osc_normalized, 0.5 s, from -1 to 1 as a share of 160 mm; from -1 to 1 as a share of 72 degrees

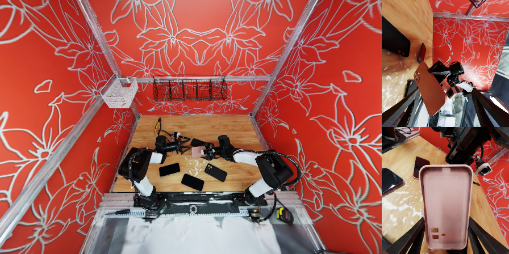R 279 -21 104, 19 89 -42, 86 6 51, 74. L 305 70 168, 19 -98 -3, 7 -1 100, 94. Camera -142 51 867, 65 0 -76, -1 -100 -1

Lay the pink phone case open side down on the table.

[0.162, 0.002, 0.140, 0.150, -0.602, 0.203, -0.34, -0.024, -0.047, -0.010, 0.001, 0.001, -0.013, -1.00]
